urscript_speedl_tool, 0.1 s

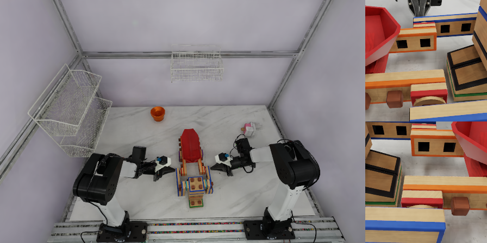R 156 832 396, -92 40 -7, -9 -4 100, 0. L -45 814 377, 94 34 8, 6 5 -100, 0. Camera 878, 0 76 65, 100 0 0

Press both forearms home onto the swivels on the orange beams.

speedl(in_tool([-0.003, -0.005, 0.001, 0.00, 0.00, 0.04]), a=5) # right
rq_move(255) # right
speedl(in_tool([0.000, -0.005, 0.002, 0.01, 0.01, 0.03]), a=5) # left
rq_move(255) # left
